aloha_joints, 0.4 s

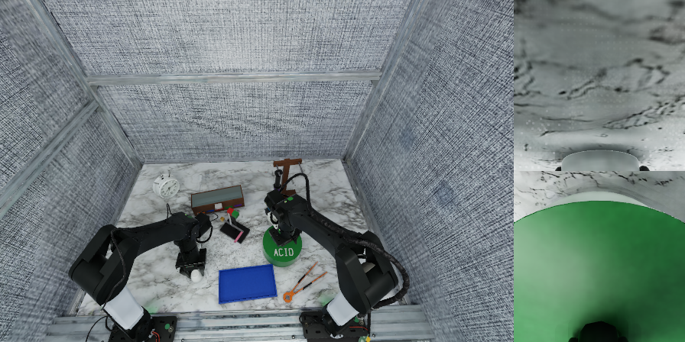R joints 29 94 67 -62 -1 0, 250 -165 80, 1 0 -100, 48 -88 0, 23. L joints -30 103 56 -62 14 -36, 161 161 17, -39 -5 -92, 13 -99 0, 42. Camera -61 -66 846, 66 -1 -76, -3 -100 -1
[-0.522, 1.795, 0.973, -1.082, 0.246, -0.626, 0.45, 0.504, 1.649, 1.167, -1.078, -0.009, 0.002, 0.25]

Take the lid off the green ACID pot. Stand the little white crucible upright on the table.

[-0.544, 1.658, 1.000, -1.134, 0.142, -0.624, 0.32, 0.504, 1.634, 1.229, -1.182, -0.011, -0.016, 0.00]
